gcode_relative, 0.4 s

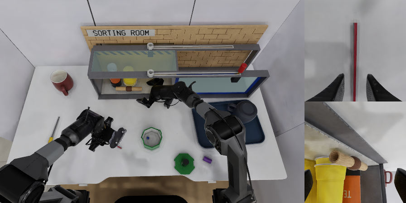R 456 31 59, 33 71 -62, -90 43 1, 99. L 229 192 65, 1 0 -100, -90 44 -1, 26. Camera 2 2 868, 45 -1 -89, 0 -100 1

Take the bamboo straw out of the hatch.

T1 G91 G1 X5.7 Y16.5 Z-12.0 A0.0 B0.0 C0.0 S99.8
T2 G91 G1 X0.0 Y0.0 Z0.0 A0.0 B0.0 C0.0 S26.1
